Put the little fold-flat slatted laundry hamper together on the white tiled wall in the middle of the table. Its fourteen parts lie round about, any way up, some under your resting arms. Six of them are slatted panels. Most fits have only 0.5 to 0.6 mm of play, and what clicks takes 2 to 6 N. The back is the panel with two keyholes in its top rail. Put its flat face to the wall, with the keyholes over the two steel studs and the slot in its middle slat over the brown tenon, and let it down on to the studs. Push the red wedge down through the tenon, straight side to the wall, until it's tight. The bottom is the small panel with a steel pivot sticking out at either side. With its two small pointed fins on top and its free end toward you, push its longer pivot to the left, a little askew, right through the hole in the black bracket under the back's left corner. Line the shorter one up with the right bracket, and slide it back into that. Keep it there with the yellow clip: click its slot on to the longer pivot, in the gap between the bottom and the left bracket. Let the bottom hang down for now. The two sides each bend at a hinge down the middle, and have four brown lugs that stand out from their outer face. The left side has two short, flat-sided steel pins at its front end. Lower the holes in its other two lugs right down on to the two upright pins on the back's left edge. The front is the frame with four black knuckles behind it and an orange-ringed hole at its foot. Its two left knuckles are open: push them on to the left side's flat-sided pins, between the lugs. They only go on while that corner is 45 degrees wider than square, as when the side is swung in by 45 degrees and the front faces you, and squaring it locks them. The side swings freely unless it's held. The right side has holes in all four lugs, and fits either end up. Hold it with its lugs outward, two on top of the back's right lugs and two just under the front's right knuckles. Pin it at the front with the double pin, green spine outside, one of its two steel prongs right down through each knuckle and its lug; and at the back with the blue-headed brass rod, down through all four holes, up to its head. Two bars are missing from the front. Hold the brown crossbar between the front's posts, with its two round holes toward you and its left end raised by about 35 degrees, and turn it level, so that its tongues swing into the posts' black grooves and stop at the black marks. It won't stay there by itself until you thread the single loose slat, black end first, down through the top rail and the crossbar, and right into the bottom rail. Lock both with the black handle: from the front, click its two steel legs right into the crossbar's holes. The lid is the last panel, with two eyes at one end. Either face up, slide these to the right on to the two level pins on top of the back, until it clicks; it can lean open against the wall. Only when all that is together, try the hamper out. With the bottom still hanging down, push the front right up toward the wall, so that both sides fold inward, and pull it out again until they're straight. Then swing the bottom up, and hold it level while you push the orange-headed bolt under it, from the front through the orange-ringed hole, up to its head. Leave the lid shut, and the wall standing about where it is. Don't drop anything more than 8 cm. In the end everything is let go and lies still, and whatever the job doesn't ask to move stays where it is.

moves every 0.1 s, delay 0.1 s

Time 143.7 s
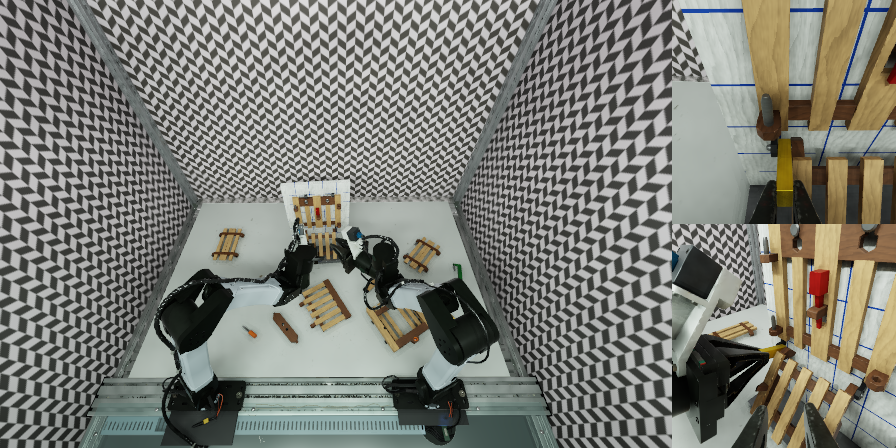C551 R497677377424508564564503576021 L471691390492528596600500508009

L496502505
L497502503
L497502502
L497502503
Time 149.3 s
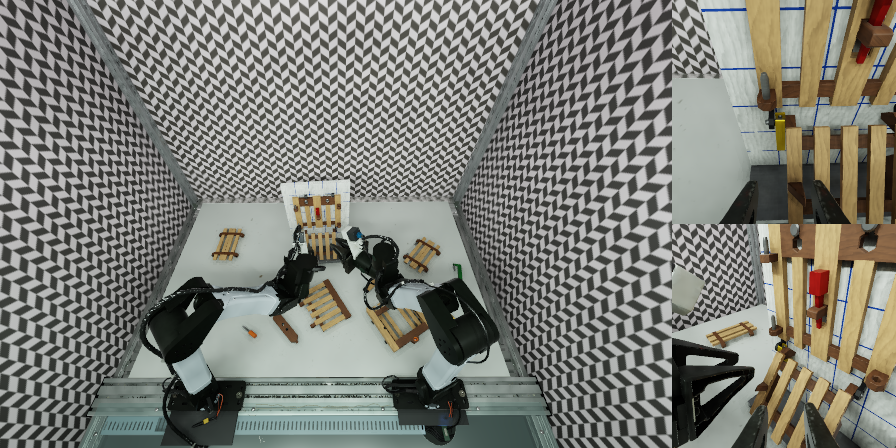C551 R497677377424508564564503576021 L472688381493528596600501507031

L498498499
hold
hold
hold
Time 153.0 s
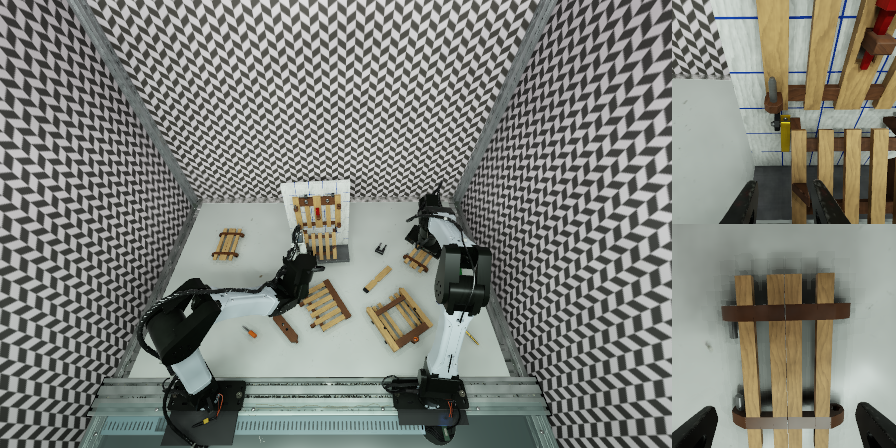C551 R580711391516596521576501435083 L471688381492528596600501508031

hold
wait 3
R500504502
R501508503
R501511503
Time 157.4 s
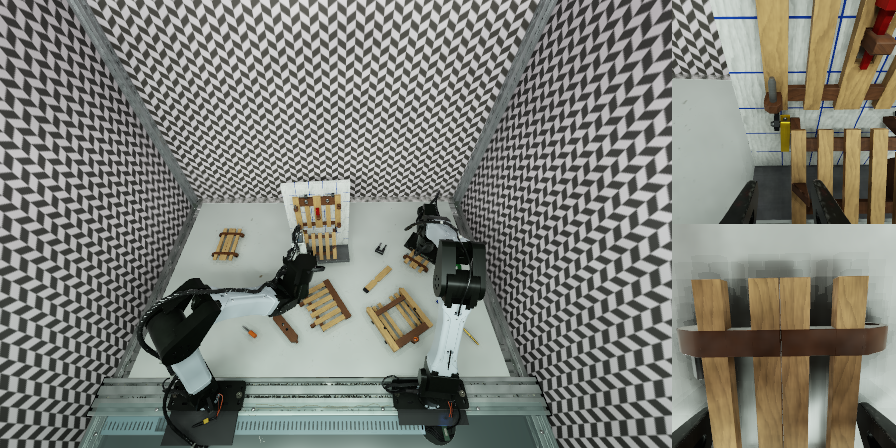C551 R582724393516597520577500436083 L471688381492528596600501508031

R500498501
R500498501501500500460
R500498501501500500460
R500498501500500500460
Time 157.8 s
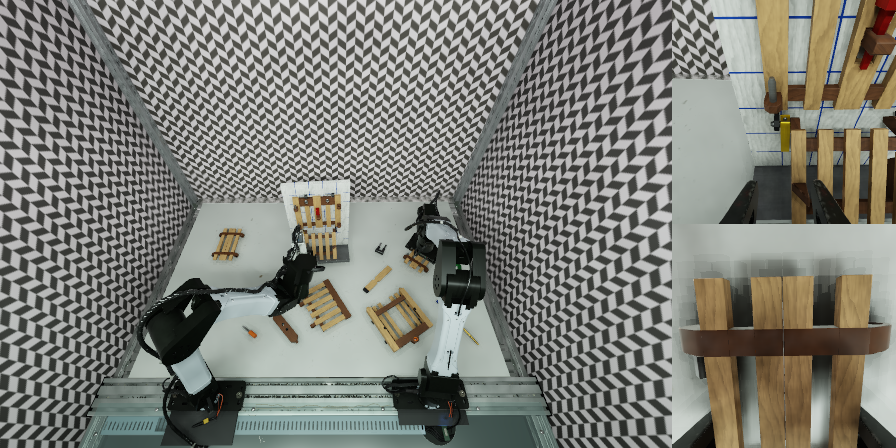C551 R581724393516597520577501436071 L471688381492528596600501508031

R500498501500500500460
R500498501500500500460
hold
hold
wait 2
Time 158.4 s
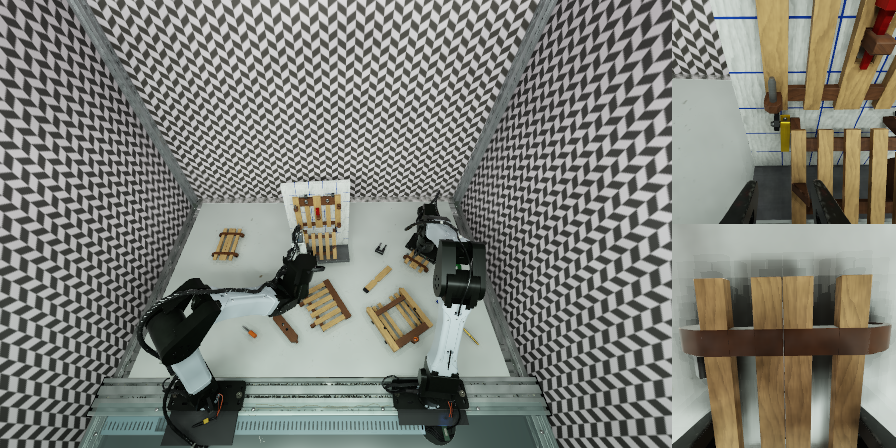C551 R581724393516597520577501436071 L471688381492528596600501508031

hold
hold
hold
hold
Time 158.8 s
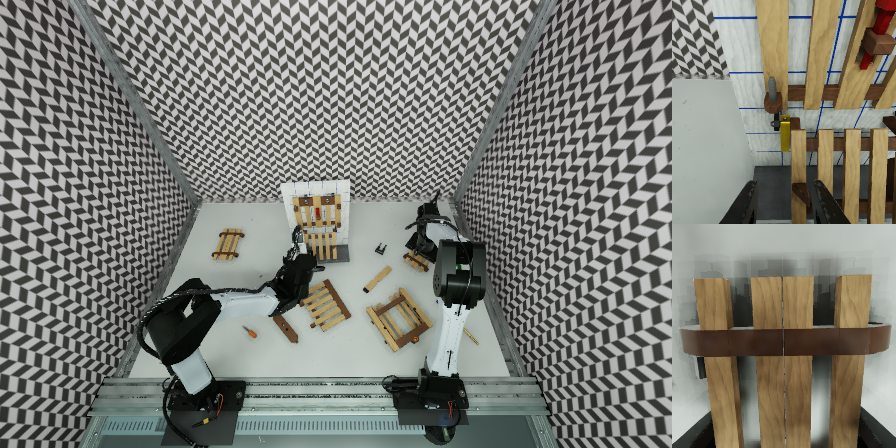C551 R581723393516597520577501436071 L471688381492528596600501508031

R498490494498500500490 L507491501502504491500
R496480488495500501490 L514482502503508482500
R493463491498499502490 L520465501506514470500
R491449496502498503490 L523451500508517462500
R477429499510496508490 L520441499508520458500
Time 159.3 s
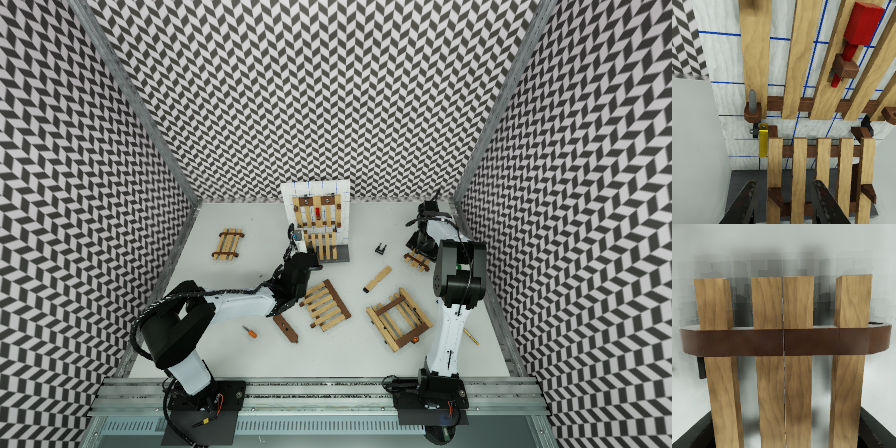C551 R581718391514598516577500436071 L476681381508524597598480497031

R465415500516493512490 L519435497509523457500
R450410498521489517490 L517434493508526458500
R440410498524486519490 L517434489508528460500
R432417494525483521490 L515433483508531462500
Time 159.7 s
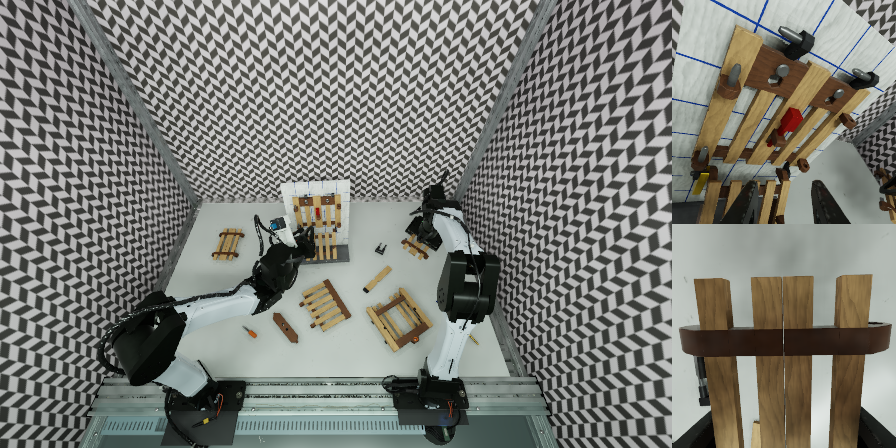C551 R570691392500593536580521444071 L479660380533506594579443476031

R429424491524480522490 L513432479508533464500
R426431486523478524490 L510433472508536467500
R425434484523476525490 L508434466508539470500
R424435480524473525490 L505438460508542475500
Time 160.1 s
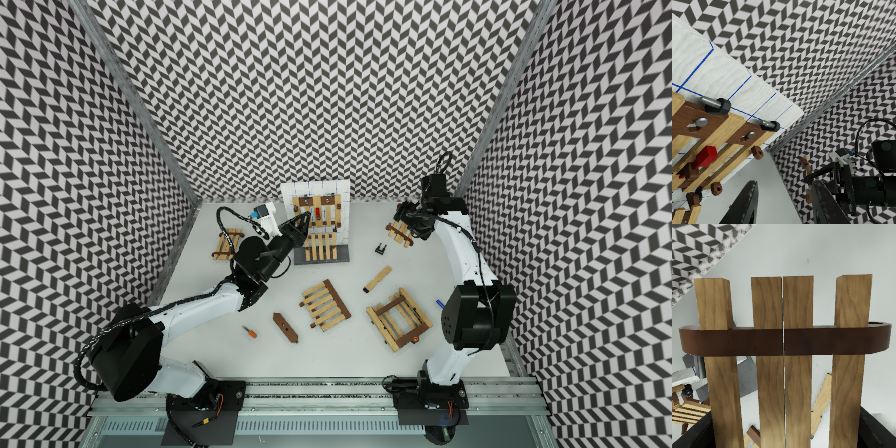C551 R550668388473580554581549468071 L480640375557483580545424452031

R423432478524471525490 L503443455508544479500
R423431474524468526490 L501453452507544485500
R424430470524466526490 L500460450506545491500
R427431464524464526490 L499472453504543498500
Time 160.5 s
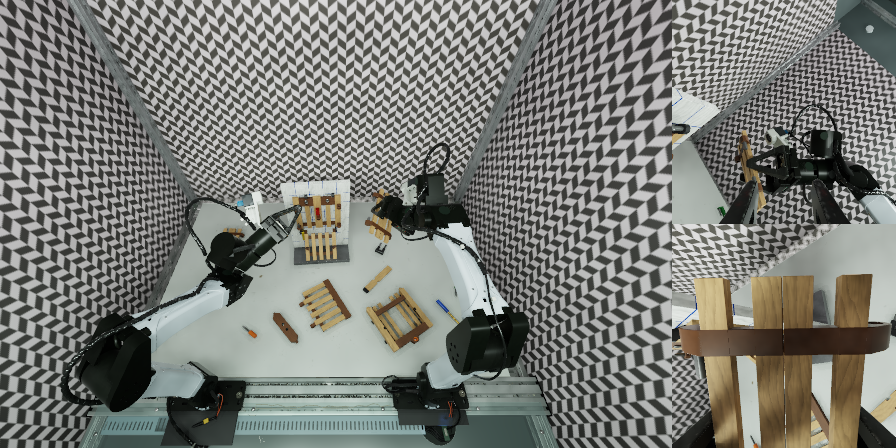C551 R528650381441558556571570502071 L478626365578467553509422438031

R428431458524461525490 L498480456504541503500
R431432454523459525490 L502491469502535507500
R435434450523457524490 L506502483500530509500
R444442453520460521490 L517506499498521508500
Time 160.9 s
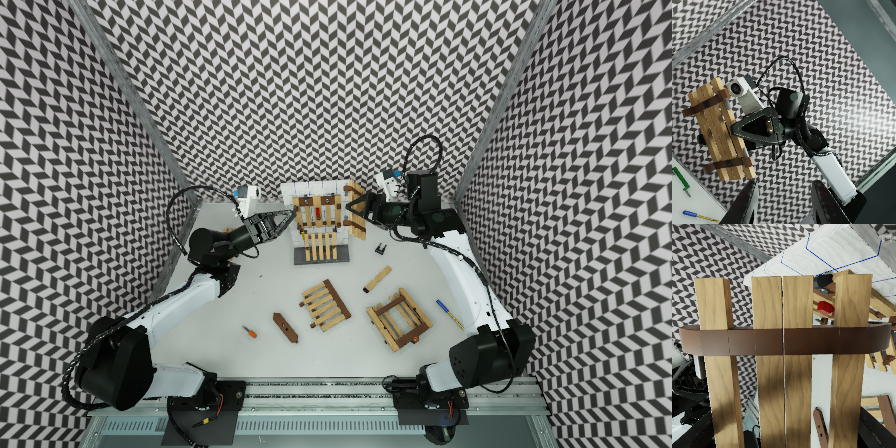C551 R507633370413533537546580537071 L477620356592468523489424436031

R452447458519463519490 L524506510497513505500
R464459472515473514490 L524502509498507503500
R473473484511480510490 L522499507499504502500
R484485492507488506490 L514501505
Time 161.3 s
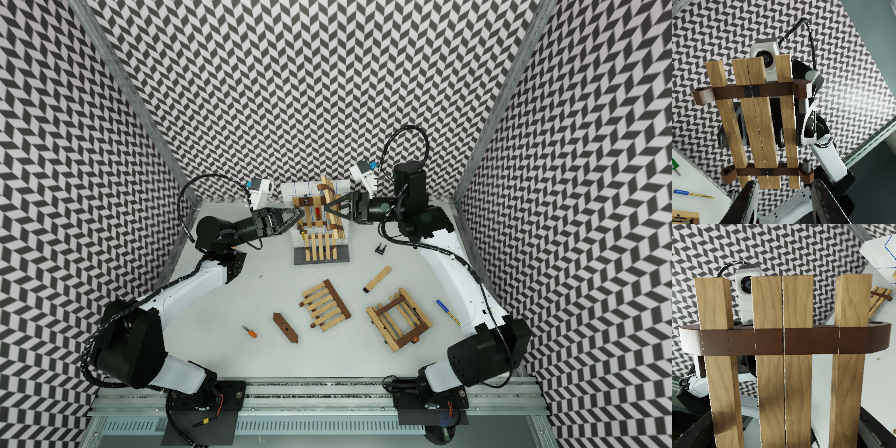C551 R494622361402517513521579557071 L483621357595471513485422439031

R491490495505493504490 L509502507
R495491495504495503490 L505504509
R496491495504496503490 L505504508
R496491496504496503490 L505504508
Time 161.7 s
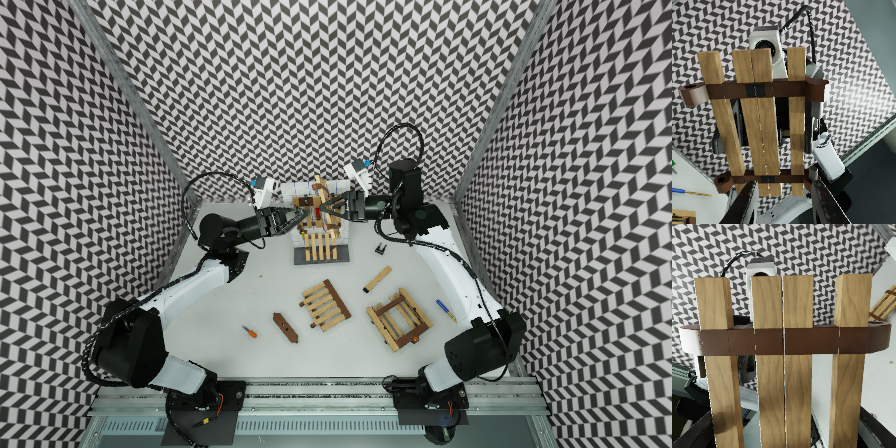C551 R493621360402515510518579558071 L484621357595472513485422439031

R496492496504497502490 L505503508
R496493497504497502490 L504503506
R497496498503498501490 L502502504
R499498500
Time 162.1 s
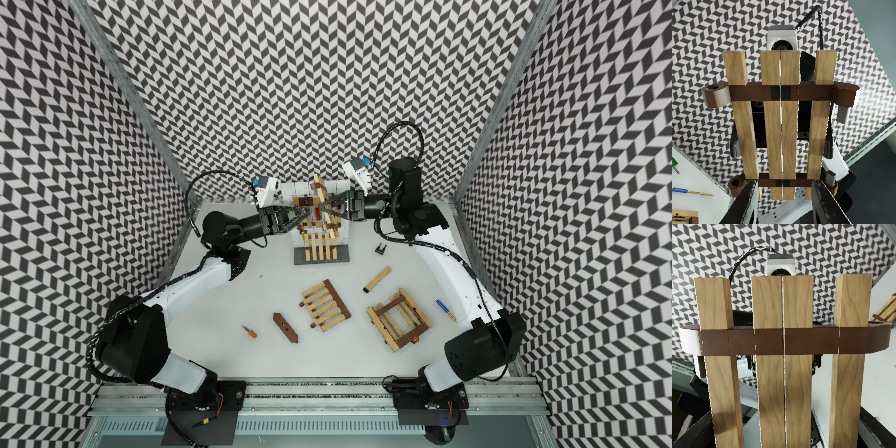C551 R492619359401513508515578561071 L485622359595473513486421440031

hold
hold
hold
hold
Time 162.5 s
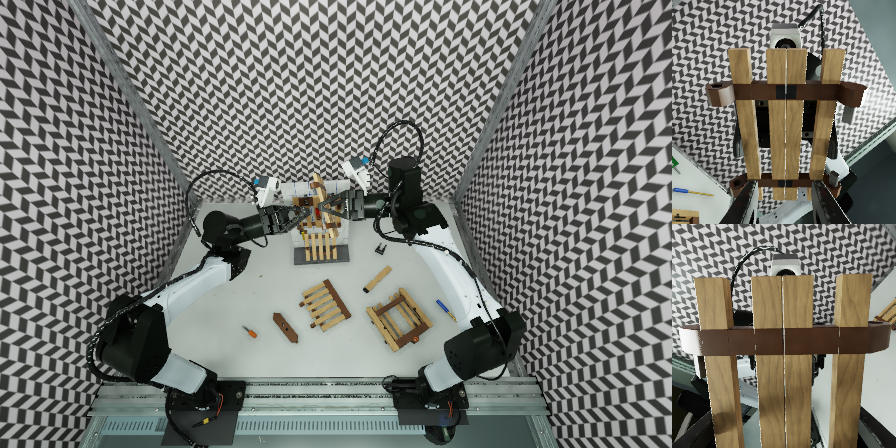C551 R492619359401513507514578561071 L485622359595473513486422439031

L506498501
L511495501
L513494502
L510496503
L508499505
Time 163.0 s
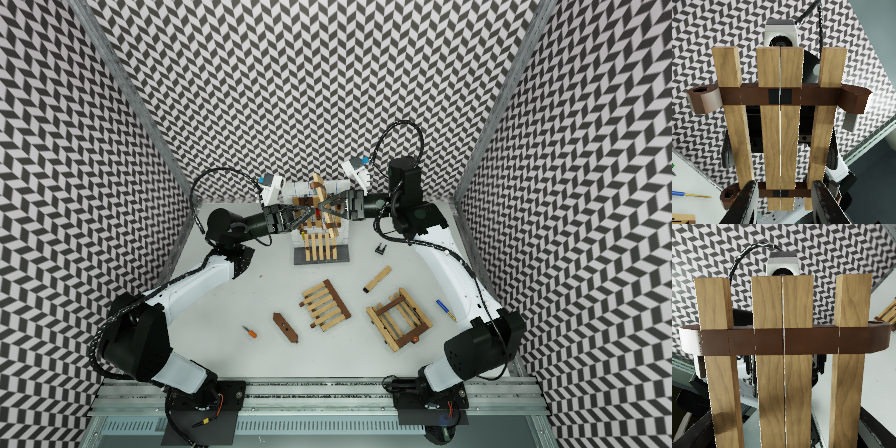C551 R492619359401513507514577562071 L488620358596473511485422439031

L507500505
L508499505
L508498504
L507497504
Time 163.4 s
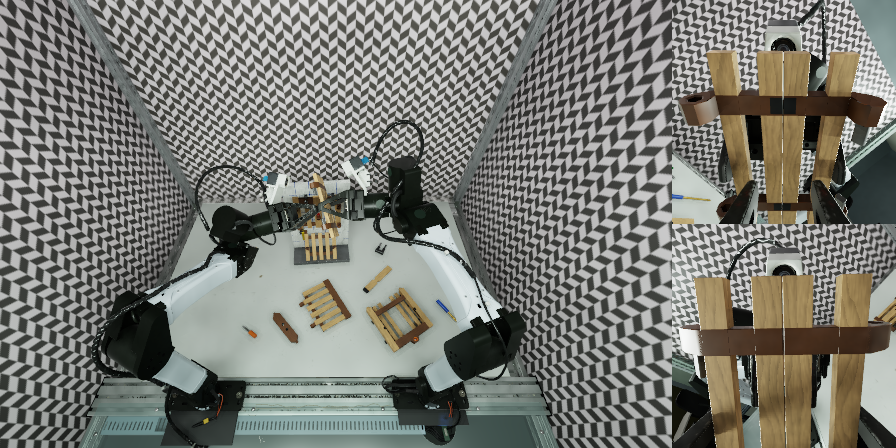C551 R492619359401513507514577562071 L491619359596473512485422439031

L504499504
L501500503
L500501503
L500501502
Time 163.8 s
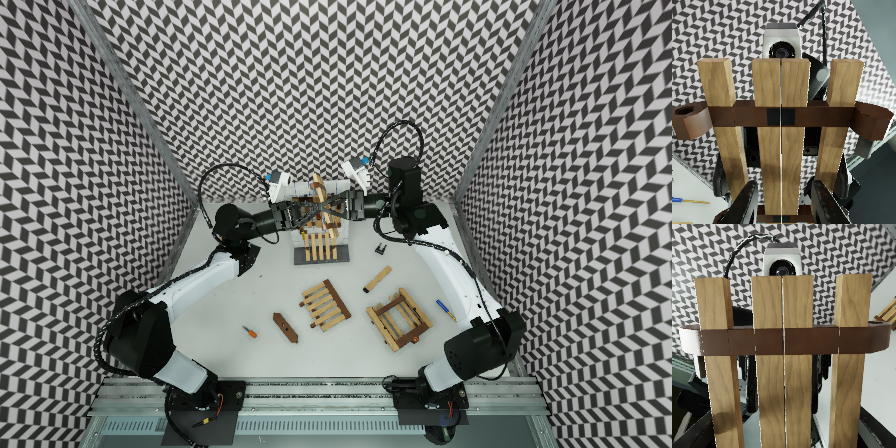C551 R492619359401513507515577562071 L492619359596473512486422439031

hold
hold
hold
hold
hold
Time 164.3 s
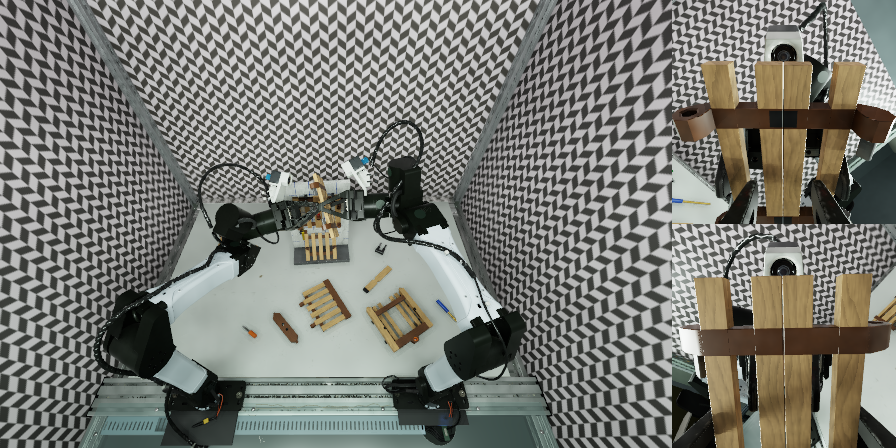C551 R492619359401513507515577562071 L492619360595473513486422439031

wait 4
L503500500501500499500
L506499500
L508497501
L507494500
L506491501503499498500
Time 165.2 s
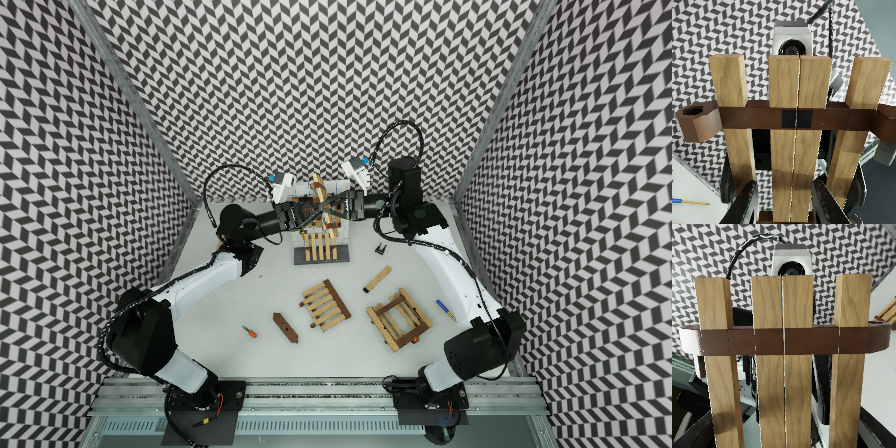C551 R492619359401513508515577562071 L494620360595473513486421440031

L508492500502499498500
R499502499 L507492500502499498500
R498502498 L505493499
R497502497 L504493497
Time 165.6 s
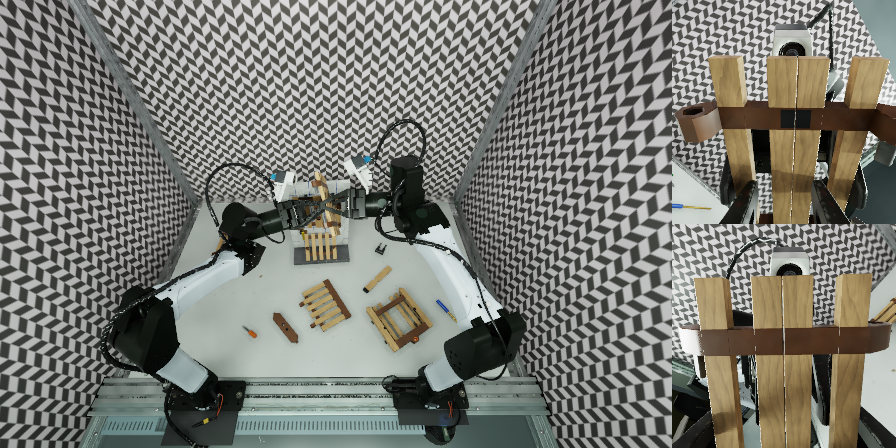C551 R493618360401513509516577562071 L495619361595472514486422439031

R497502497 L504493497
R497502497 L504493497
R497502497 L504493497
R497503497 L504494497
R497503497 L504495497
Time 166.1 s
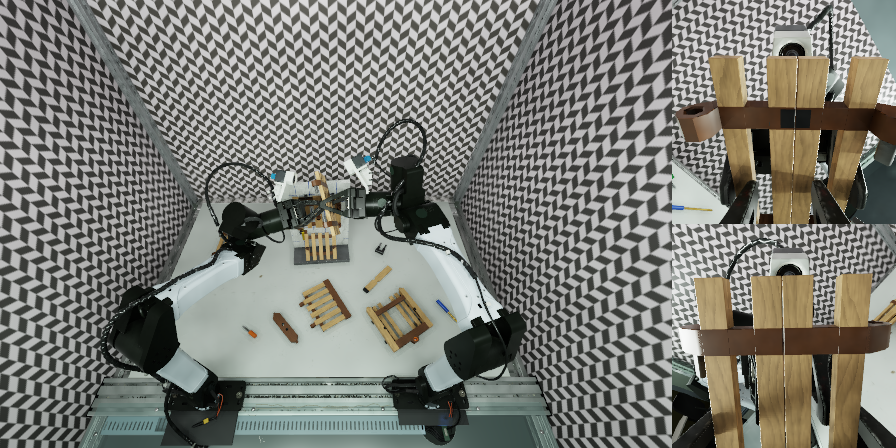C551 R493618360401512509515576563071 L495619361595472514487423438031

R497504496 L504495497
R497504496 L504495497
R497504496 L504495497
R497504496497499500490 L504495497
R497504496497499500490 L504496497
R497504496497499500490 L504496497
R497505496497498499490 L504497496
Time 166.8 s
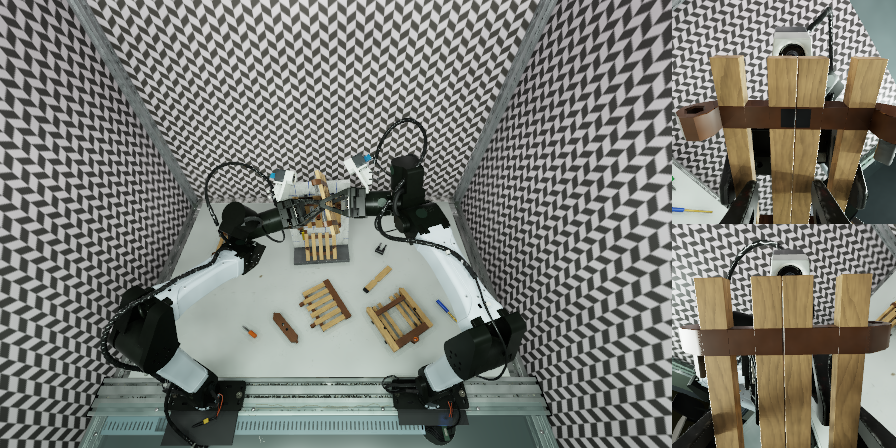C551 R493618361401512510515576563071 L495618362595472515487423438031

R497506496497498499490 L504497496
R498506496497498499490 L504497496
R498506496497498499490 L497499496
R497506496497498499490 L491501496
R497506496497498499490 L487502495
R498506496497498499490 L485503495
R499505497 L484504495
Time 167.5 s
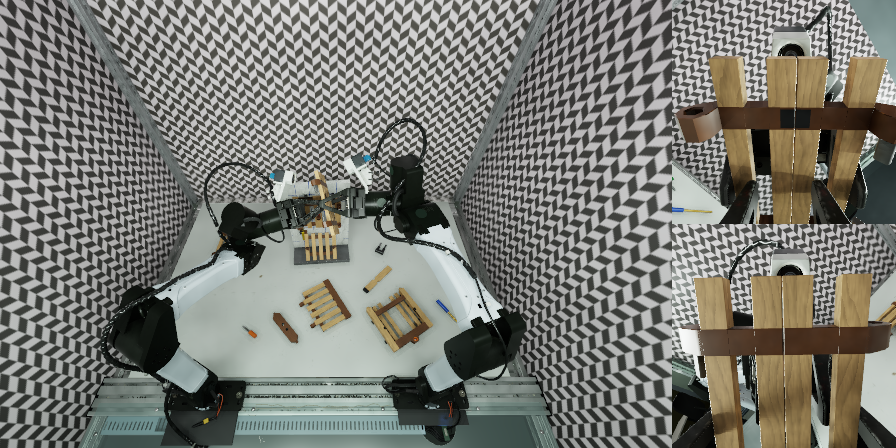C551 R492618360401512509515577562071 L494619361595471514486423437031

R500504498 L483503495
L482503495
L481502495
R503497502 L480502494
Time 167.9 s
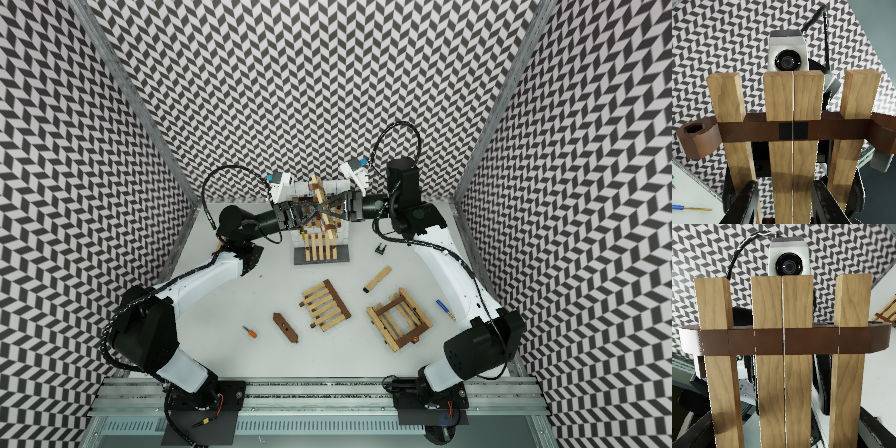C551 R491620358401513506514578560071 L492620361595471514486423438031

R504497504 L483501492
R504497505502502501490 L486499490
R503497504 L488497489
R502497503 L489497490
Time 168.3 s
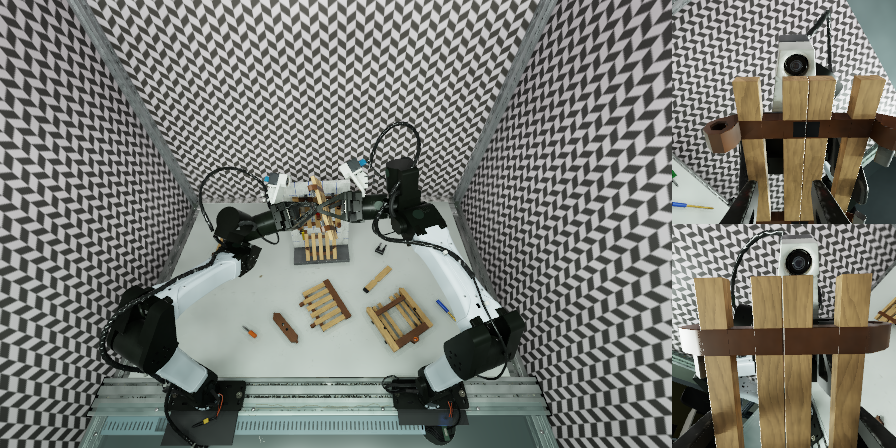C551 R491620358401513505514578561071 L491621362595471515486422439031

R502497502 L489498491
R502497502 L489498491
R501498502 L491498493
L495498495
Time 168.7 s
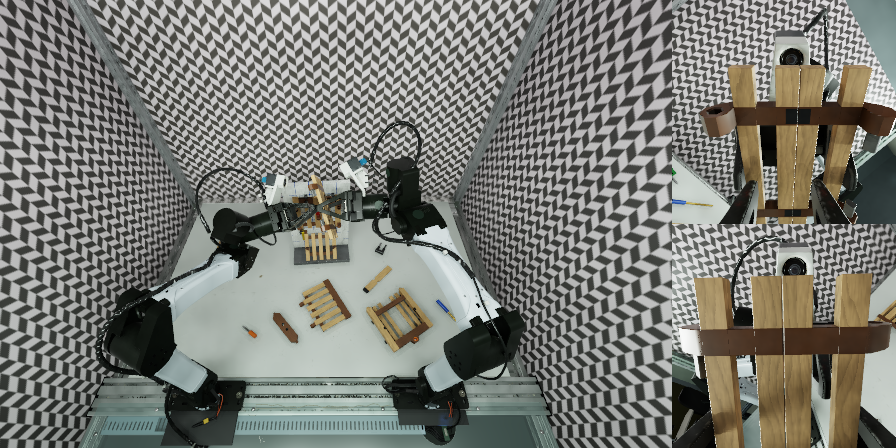C551 R491619359401512506513577562071 L489620360595471514485423438031

L498500498
L500502500
L500503501
L500502502
